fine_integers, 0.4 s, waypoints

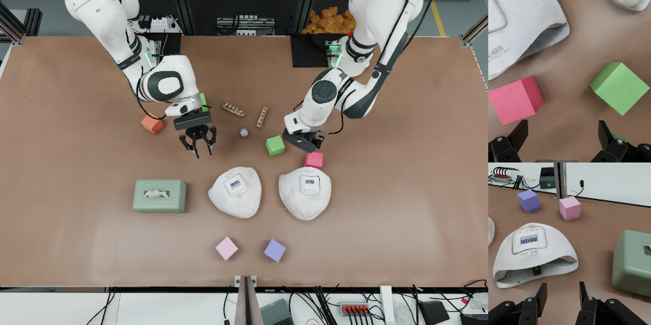R 523 -152 150, 70 20 -69, 28 -96 1, 45. L 455 230 104, 0 1 -100, -53 -85 -1, 88. Camera 872 2 1065, -32 0 -95, 0 100 0
52279,-15175,15049,-27694,-4021,-11849,4535,45504,23036,10392,-30131,8572,2,8850

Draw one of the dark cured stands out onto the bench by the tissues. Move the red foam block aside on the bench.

54192,-8438,4919,-25482,-6010,-13139,4563,49797,29046,10278,-31186,3622,-19,8920
